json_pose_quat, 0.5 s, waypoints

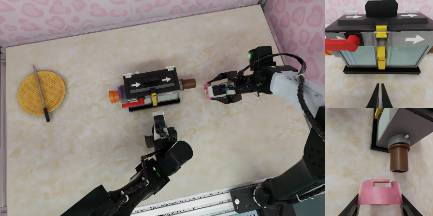R 380 -230 66, 24 70 -67, 94 1 34, 56. L 318 -17 65, 94 -2 -35, -3 -100 0, 3. Camera 156 3 767, 27 -6 -96, -21 -98 0
{"right": {"position": [0.380, -0.230, 0.066], "rotation": [0.149, -0.597, -0.694, -0.375], "gripper": 0.056}, "left": {"position": [0.318, -0.017, 0.065], "rotation": [0.006, 0.820, -0.011, 0.572], "gripper": 0.003}}

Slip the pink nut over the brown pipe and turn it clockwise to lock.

{"right": {"position": [0.416, -0.215, 0.067], "rotation": [0.169, -0.526, -0.681, -0.481], "gripper": 0.045}, "left": {"rotation": [0.007, 0.821, -0.011, 0.570]}}
